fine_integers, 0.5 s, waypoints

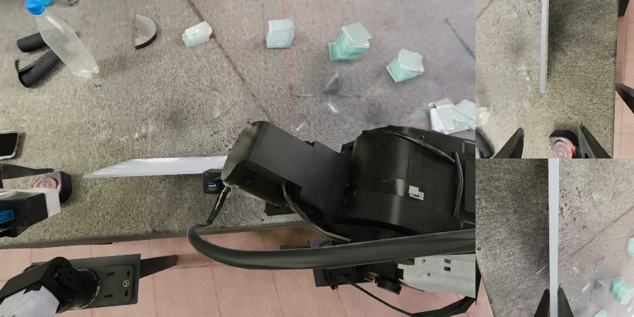R 176 -80 170, 48 12 -87, 88 -2 48, 6. L 157 267 199, 40 -41 -82, -90 0 -44, 48. Camera 57 -6 541, 36 -5 -93, -8 -100 3
17555,-7958,17006,19752,19926,6266,569,15655,26740,19926,-19961,22011,-9349,4775

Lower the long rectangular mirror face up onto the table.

17426,-7103,17532,19381,20560,6395,0,18307,23465,17314,-19753,22145,-9686,4792
